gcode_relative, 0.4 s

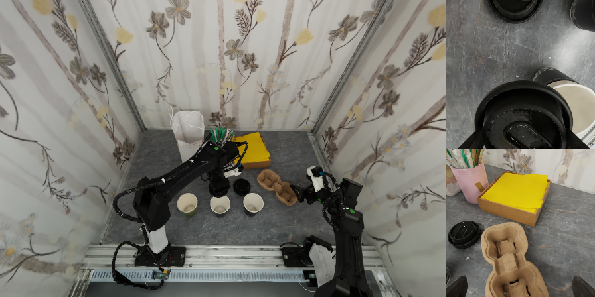R 253 -285 191, 78 45 -43, 50 -87 -1, 93. L 246 69 165, 2 -4 -100, -90 -44 0, 71. Camera -128 56 883, 63 -1 -78, 0 -100 1

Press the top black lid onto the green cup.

T1 G91 G1 X0.0 Y0.0 Z0.0 A0.0 B0.0 C0.0 S93.4
T2 G91 G1 X-27.9 Y50.7 Z1.2 A0.2 B0.5 C0.1 S67.4
